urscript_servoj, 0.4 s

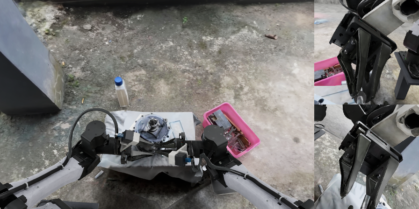R joints 30 81 34 31 -59 -47, 225 -12 439, -1 99 -13, 83 8 56, 14. L joints -29 80 31 35 61 9, 222 19 435, -1 -99 -11, -100 0 5, 30. Camera 37 -3 1085, 49 1 -87, 6 -100 2
servoj([0.5237, 1.4131, 0.6007, 0.5381, -1.0360, -0.8274]) # right
rq_move(217) # right
servoj([-0.5037, 1.4029, 0.5469, 0.6169, 1.0687, 0.1585]) # left
rq_move(171) # left

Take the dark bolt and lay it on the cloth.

servoj([0.5220, 1.4067, 0.6096, 0.5351, -1.0363, -0.8295]) # right
rq_move(255) # right
servoj([-0.4923, 1.4024, 0.5740, 0.6376, 1.0671, 0.1576]) # left
rq_move(173) # left
